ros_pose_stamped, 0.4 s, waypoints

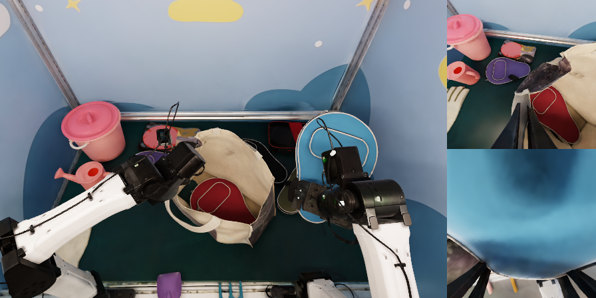R 169 -294 298, 41 0 -91, -33 -93 -16, 93. L 301 87 287, 75 10 -65, 14 -99 1, 12. Camera -120 -51 879, 63 -2 -77, -2 -100 1
right_pose: {position: {x: 0.1689, y: -0.2938, z: 0.2975}, orientation: {x: -0.960, y: 0.182, z: -0.207, w: 0.042}}
right_gripper: {position: 0.0933}
left_pose: {position: {x: 0.3011, y: 0.0866, z: 0.2873}, orientation: {x: -0.906, y: -0.066, z: -0.417, w: 0.024}}
left_gripper: {position: 0.0119}

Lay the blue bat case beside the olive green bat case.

right_pose: {position: {x: 0.1724, y: -0.2887, z: 0.2104}, orientation: {x: -0.906, y: 0.407, z: -0.086, w: 0.072}}
right_gripper: {position: 0.0599}
left_pose: {position: {x: 0.3052, y: 0.0791, z: 0.2806}, orientation: {x: -0.912, y: -0.085, z: -0.402, w: -0.008}}
left_gripper: {position: 0.0084}
